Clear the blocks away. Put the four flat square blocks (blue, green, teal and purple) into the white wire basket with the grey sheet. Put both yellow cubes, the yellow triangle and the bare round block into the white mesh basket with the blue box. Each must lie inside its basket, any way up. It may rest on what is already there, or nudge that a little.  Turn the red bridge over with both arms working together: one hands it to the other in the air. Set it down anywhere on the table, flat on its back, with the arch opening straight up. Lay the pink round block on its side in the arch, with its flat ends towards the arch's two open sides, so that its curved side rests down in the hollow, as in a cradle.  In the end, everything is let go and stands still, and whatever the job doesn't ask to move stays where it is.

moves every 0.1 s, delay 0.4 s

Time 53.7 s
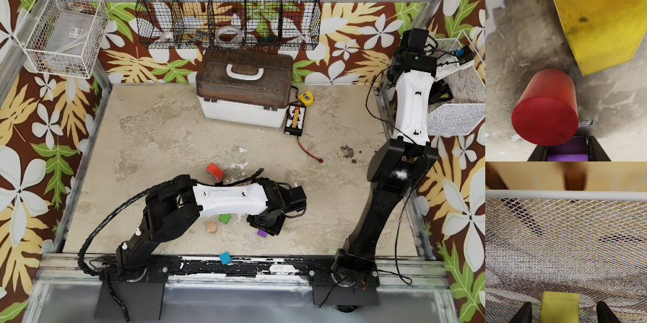C561 R638664389589546505508496400053 L510733316503600498587496452028

R492471499501499490500
R485459498501498487500 L500485500501502499490
R480449496503498485500 L500471500502503498490
R468448495504495488500 L498457502503505496490
R462453493504494492500 L498444504504506494490
R460462492503493495500 L498436505505506491490
R458474492501492500500 L492435509505505490490
R457483491499491503500 L485440511506504491490
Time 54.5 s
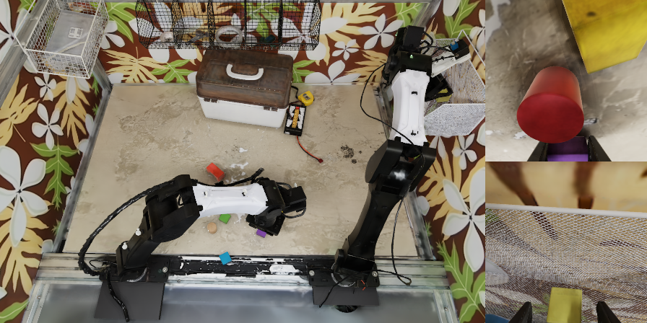C561 R634659391592540508511494401053 L509732316502600498587497451028

R456488490499490505500 L480446513506504492490
R455489490500489508500 L475452516506503493490
R454489490500488509500 L470458517506502494490
R454491490500489510500 L467462517506502495490
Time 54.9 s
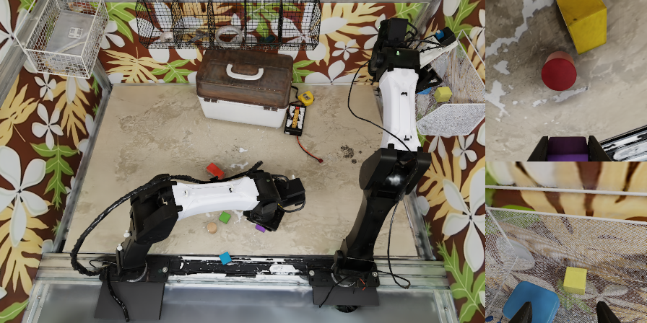C561 R619651392591538518522494403053 L508716317510600501584493446028

R453494490499489510500 L467463518507501494490
R453497488499490510500 L467464518508501494490
R454501487498490509500 L466466519509500494490
R455506485498491509500 L466467519509500494490
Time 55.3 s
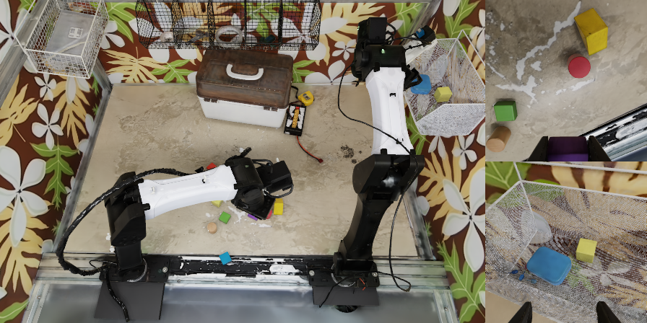C561 R607650392586544527532494406053 L501705322515599505583490446028

R457506483498491508500 L466469520509499494490
R459507479499492508500 L466469520509499494490
R460509478499492507500 L466469520510498495490
R461512478500493506500 L466469520510498495490
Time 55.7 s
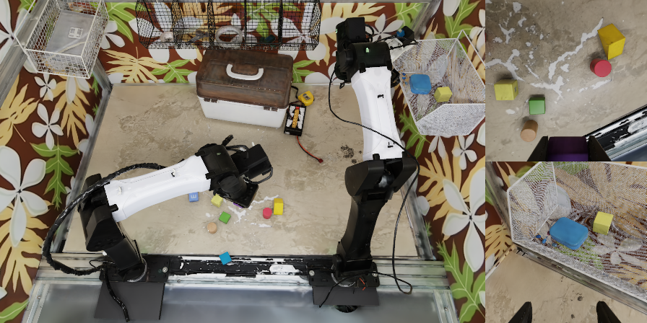C561 R590651391577553536545495411053 L490695329520597513584489447028

R462513478501493506500 L466470519510498496490
R463514479502493506500 L465471519511497497490
R464513481503494506500 L466471519511497497490
R464512482504494506500 L466471519511497497490
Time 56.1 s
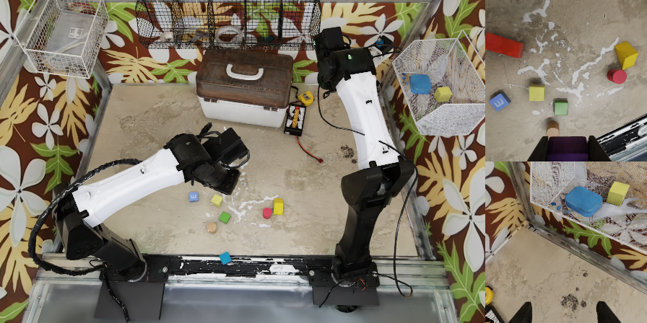C561 R576655386570559541553495415053 L480687337524595521586489450028

R463513482503493506500 L466470520511496498490
R463514482503493506500 L466469520512496498490
R463514482502493506500 L467467520513496498490
R464514482502493505500 L468462521514496498490
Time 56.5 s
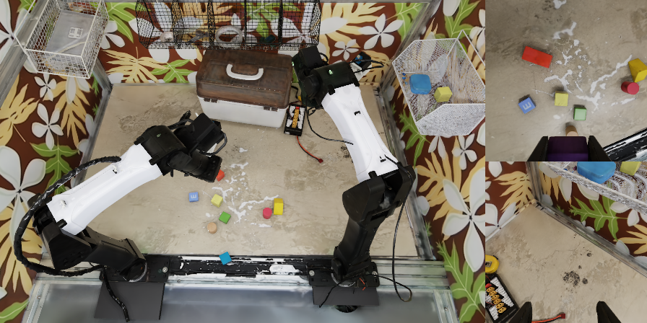C561 R564662379564562545560495420053 L469680343525592530589490454028

R464515481502493505500 L469459522515496498490
R464516481502493505500 L469458523516495498490
R464515481502493505500 L468459522516495499490
R465515481501494505500 L468459521515495499490
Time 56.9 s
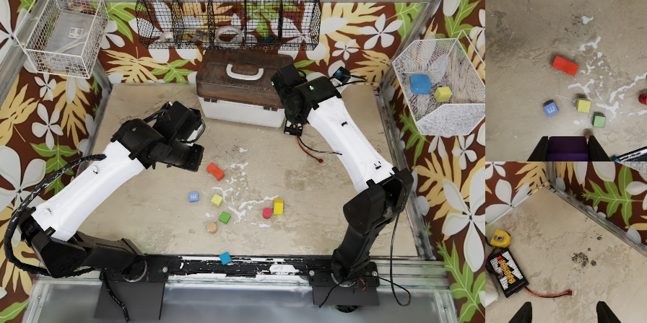C561 R552668374558565549567497426053 L458675350522590537592494461028

R465515481501494505500 L468457522516495500490
R465516480500494505500 L468457522516495501490
R465518480499494504500 L468458521516495501490
R465519480499494503500 L468458522516495502490
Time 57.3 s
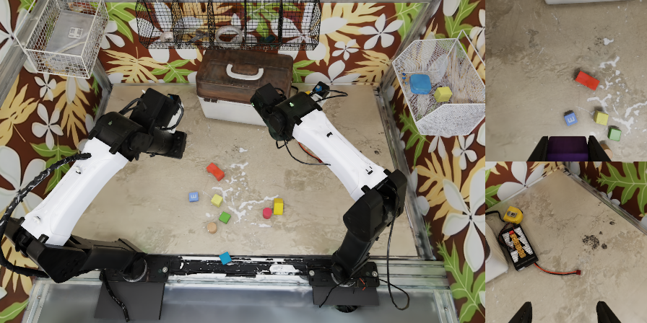C561 R540674369551567554574498432053 L448668357518586547595498468028

R465521481499494503500 L468458522516495503490
R464525481498494501500 L469458524516495504490
R464527482497494501500 L469460525515495504490
R463529482496495500500 L468461527515495505490
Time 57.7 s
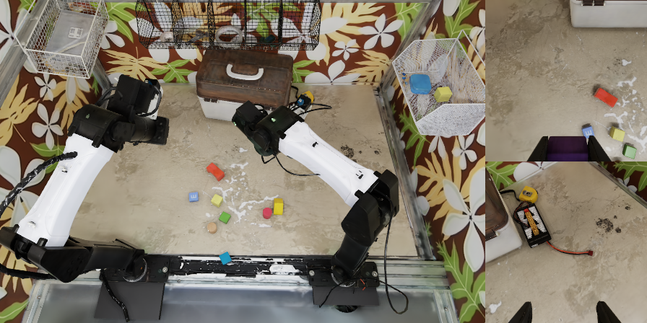C561 R528678363544569558579501438053 L438660363512582556597502476028

R464529481496495500500 L468460527515495505490
R464528481497496500500 L468458527516495506490
R464526480497496500500 L469456528517495507490
R464525481498496500500 L468455528517496507490
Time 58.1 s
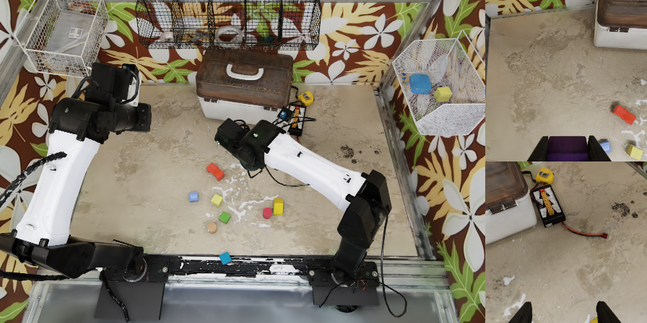C561 R518683358539570560583502444053 L428653368505578563598507483028

R464524481498496500500 L468454529517496508490
R464523482498497500500 L466454529517496508490
R464523482498498500500 L467454528517496509490
R465525482498498500500 L467453527516496509490
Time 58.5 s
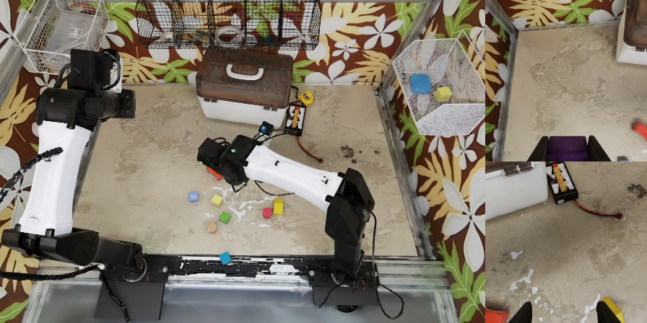C561 R505692352535572560586500449053 L417646376495573568599514492028

R467526480498498499500 L467452527516496509490
R469527480498499498500 L467452526516496510490
R468527481498499498500 L467455524515496510490
R471529481498500497500 L470456522515497510490
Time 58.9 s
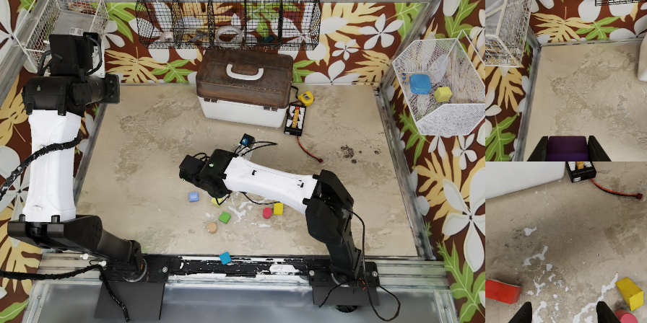C561 R493699347531573560588502453053 L407639383486568572598521499028

R475529481497500497500 L474457520514498509490
R485522485498501496500 L482463515513499507490
R490520487498501496500 L486465512512499507490
R492518488498501496500 L489469509511499506490
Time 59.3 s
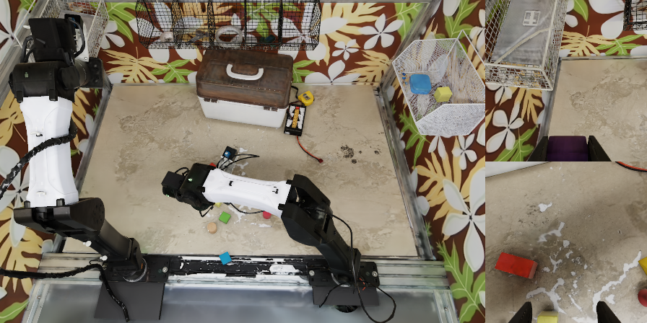C561 R481707343529574560589503455053 L397632390478562575596528506028

R492519489498501495500 L488468509511499506490
R494518489498500495500 L489470508511499505490
R497517489498500494500 L491472506510499504490
R500514491498500495500 L493474505510500504490
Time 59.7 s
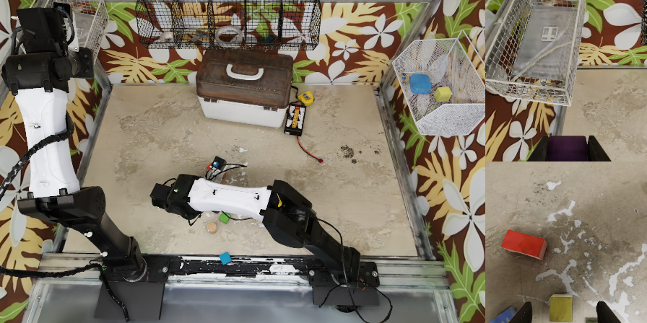C561 R475712340529575560589503454053 L393629393474558577595531508028

R499513492499500495500 L494474505510500504490
R500513492499500495500 L494475504509500504490
R499513492499500495500 L493475505510500503490
R500513492499500494500 L493474505510500503490
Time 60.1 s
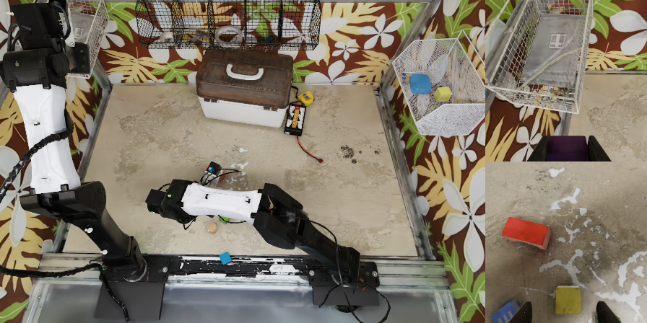C561 R472717339529575559588502453053 L391627395472556578594534510028

R501511492498500494500 L494476504509500503490
R504509493498500494500 L497476504509500503490
R506507494498499494500 L498477504509501503490
R506506494499499494500 L498478502508501503490
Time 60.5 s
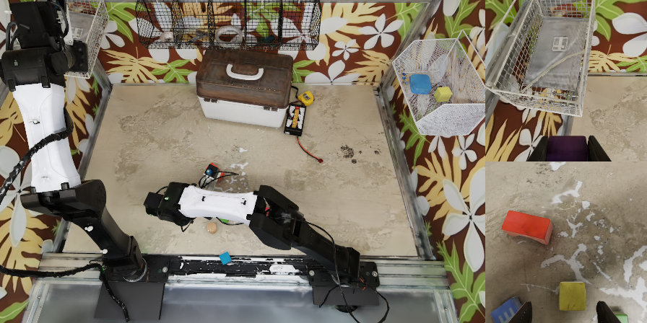C561 R470719338529575559588503452053 L389626396471555578593535511028

R506506494499499494500 L499478502508501502490
R506506494499499494500 L499479503508500502490
R505505495499499495500 L499484503507500501490
R504504497499499496500 L499492504504500501490
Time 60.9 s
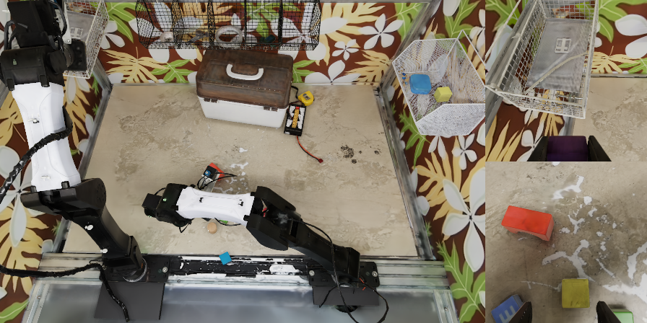C561 R469720338530576558588503452053 L389625396470555578593535511028

R503502499 L499497502
hold
hold
L500502499
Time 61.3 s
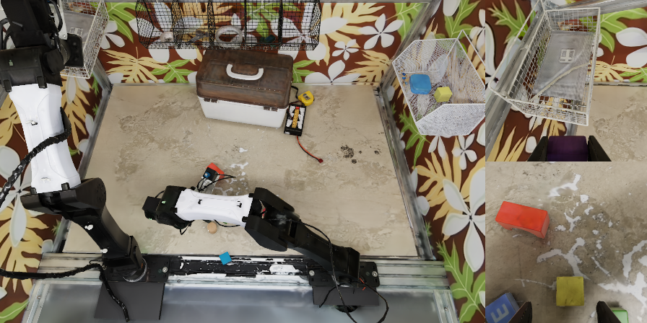C561 R470722336532575558588499453053 L388620397470549582593536513028

L500503499
L500502499
hold
hold
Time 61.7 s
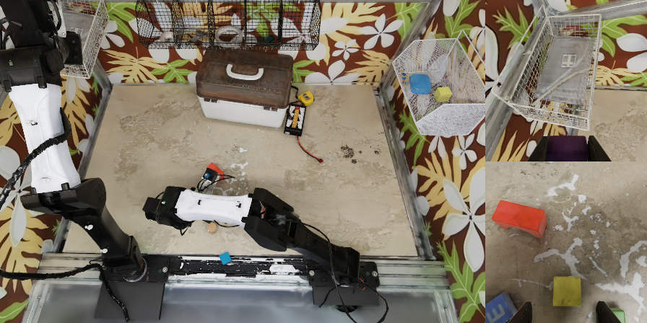C561 R470722336533575557588498453053 L388619397470548583592536514028

hold
hold
hold
hold
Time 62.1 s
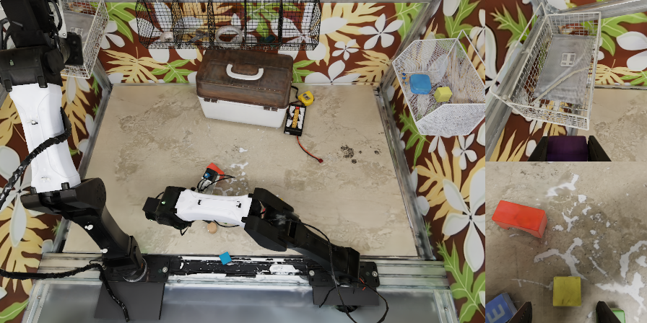C561 R471722336533575557588498453053 L388620398470548582592536513028

hold
R501509503 L493499510504499501490
R503519506500501501500 L485499521507497502490
R504524508 L479498532511495504490
R501523510501501503500 L477494538514495505490
R498518511501501504500 L476494543515495505490
R497515512501501504500 L474494545515494505490
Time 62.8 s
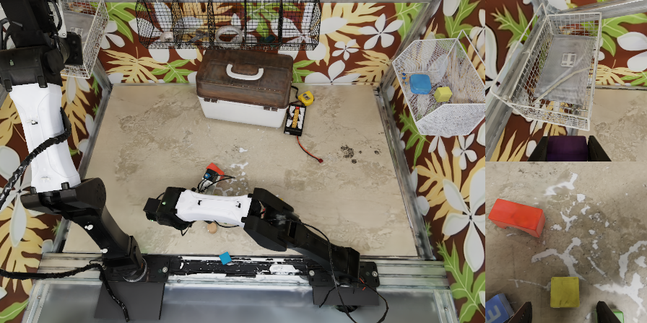C561 R472724335534575557588495453053 L387621399469547582592536515028

R496509509501500503500 L473496546515494505490
R496506506 L474496545515494505490
R497503504 L474495543516495506490
R498502503 L474493542516495506490
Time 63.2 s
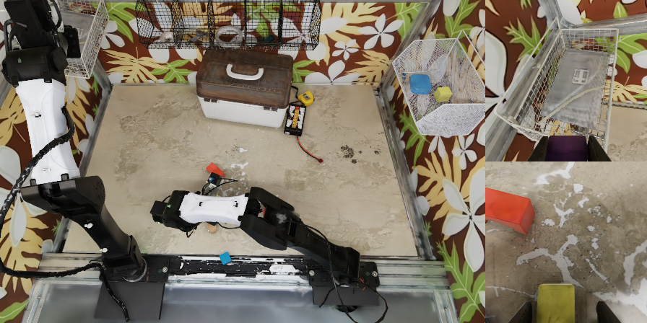C561 R473731337534575557588496453053 L380620409463536585590537524028

R499501503 L474494540515495505490
R499501503 L475496539513494505490
R499501503 L477503533509495504490
R499500503 L479508525505495503490
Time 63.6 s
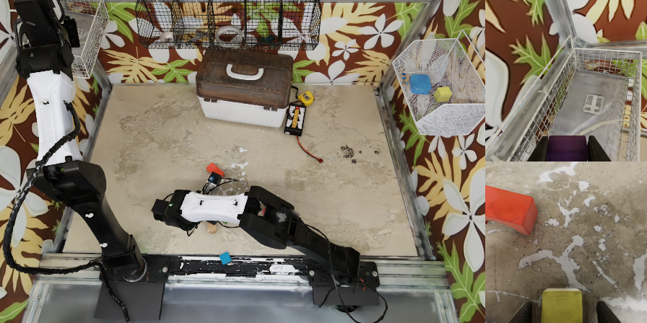C561 R473732338533575557588497453053 L373622422457525587587537533028

R500500502 L485506515503497502490
L489508509500498500490
L493510506498499500490
L494512505496499499490
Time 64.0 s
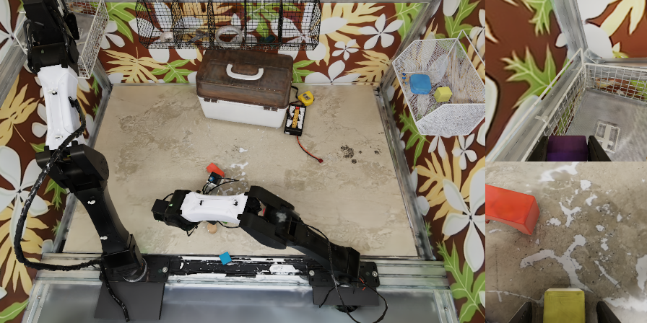C561 R473732338532575557588498453053 L366627433452518586584537540028

L495518504494499499490
L495521505493499498490
L496523504493499498490
L496522504493499498490
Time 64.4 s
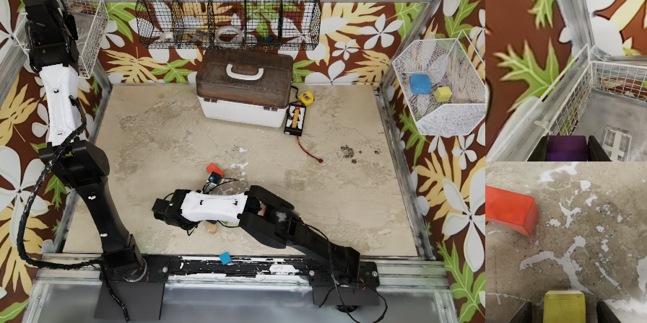C561 R473732338533575557588497453053 L363628435450518585583537541028

L496521503494499498490
L496520503494499498490
L496519503494499498490
L497516504495500499490
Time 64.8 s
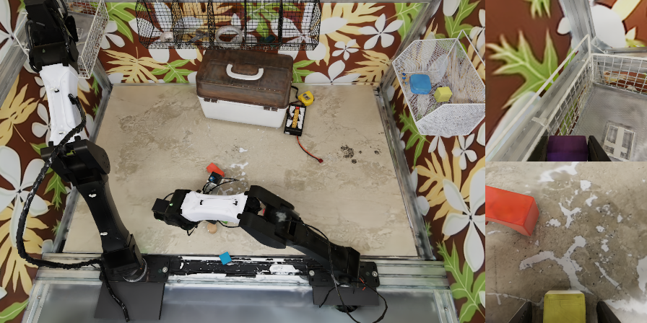C561 R473732338533575557588497453053 L362632436449523583583538540028

L498514504496500499490
L499511503
L499509503
L499508503
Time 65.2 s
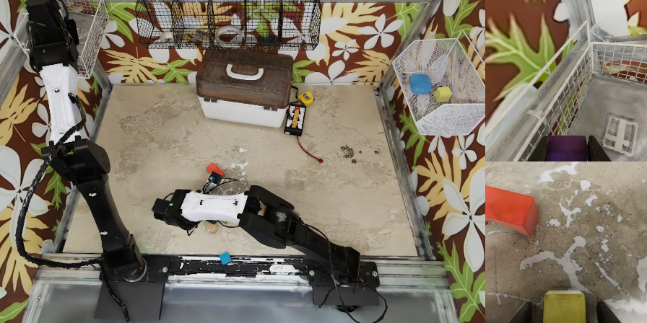C561 R473732338533575557588497453053 L361635436449526582583539539028

L499508503
L499507503
L500505502
hold
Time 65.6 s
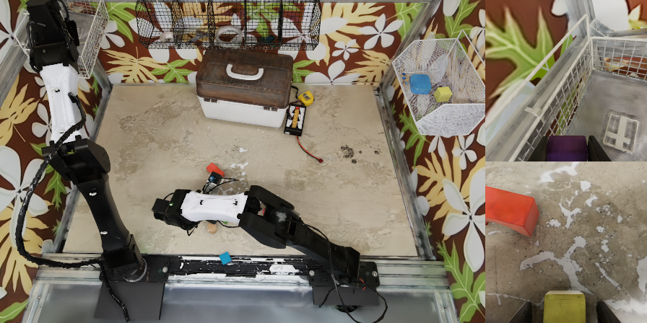C561 R473732338533575557588497453053 L361635436449527582583540539028

hold
L501498500
L501498500
L501498500
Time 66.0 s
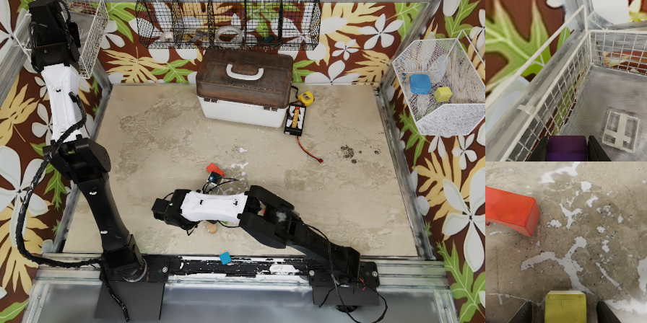C561 R473732338532575557588498453053 L361638436449529581583540538028

L501498500
L501498500
L501498500
L501498500
L501498500
R500500500500500500460 L500498500501500500526
R500500500500500500460 L500498500501500500526
R500500500500500500465 L500499500501500500523
R500500500500500500472
R500500500500500500472
R500500500500500500472
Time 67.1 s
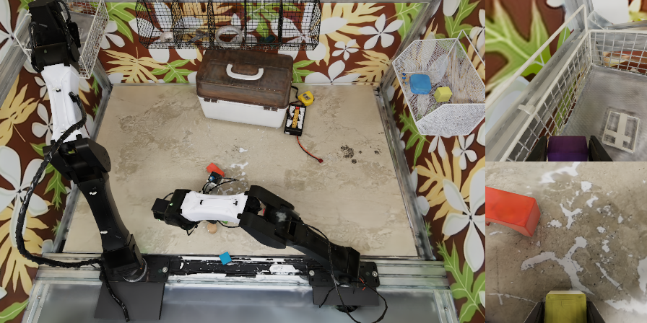C561 R473732338532575557588498453029 L361638436449529581583540538053

hold
L501498499
L505482497506501502500
L508466496511501503500
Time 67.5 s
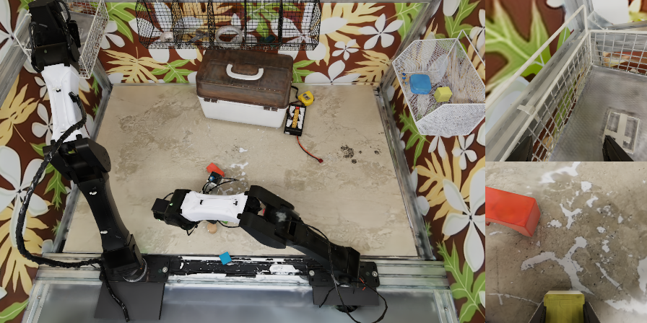C561 R473732338532575557588498453029 L361638437449529581583540538053

R500486500 L513450493516502504500
R500472500501499500490 L517435490520502505500
R503459502501498501490 L522443477515503503500
R508450503501497500490 L529456469509505500500
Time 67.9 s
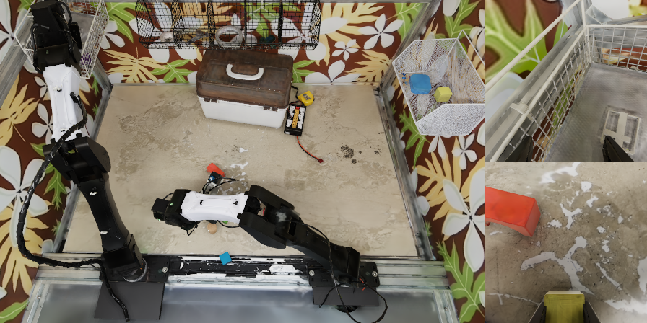C561 R473732338532575557588498453029 L361640437449529581583540538053

R511443504501497501490 L532470465503506498500
R516437507502497503490 L532479464499506496500
R522438510503498503490 L531491464495507494500
R527443511502498502490 L531505464490507493500
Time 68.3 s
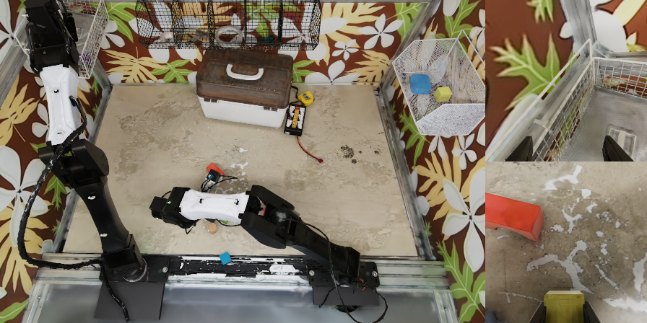C561 R473728339533575557589496454029 L364628433450519585583538541053

R533452512502499501490 L531516464487507491500
R536459512 L533522464485507491500
R537462512502500500490 L533524465485507490500
R537463514 L534526465485507490500
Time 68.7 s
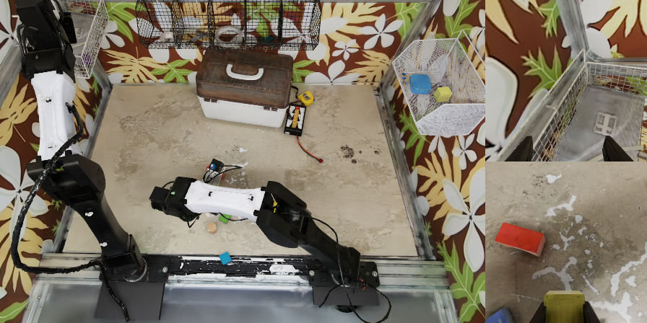C561 R477712341530575559590499456029 L371621421455520587586536536053

R537464514503501501490 L534527465485507490500
R538467514503501501490 L534529466485506490500
R538468515504502502490 L535531467485506490500
R539470515504502501490 L536533468486506490500
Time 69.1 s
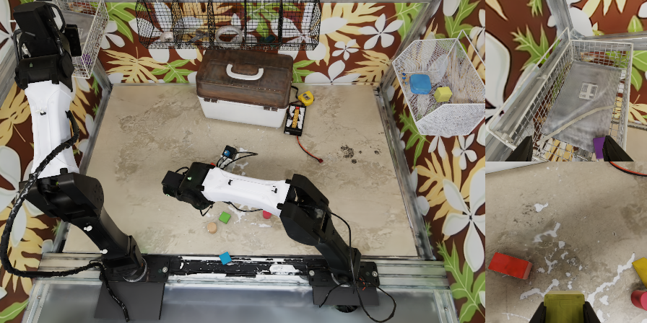C561 R488702345532574559589498455029 L379624410462532587590533527053

R538470515504502502490 L535534469486506490500
R538470515504502502490 L534534470487506490500
R538471515504503502490 L534534472487506490500
R537472514505503502490 L534535473487506490500
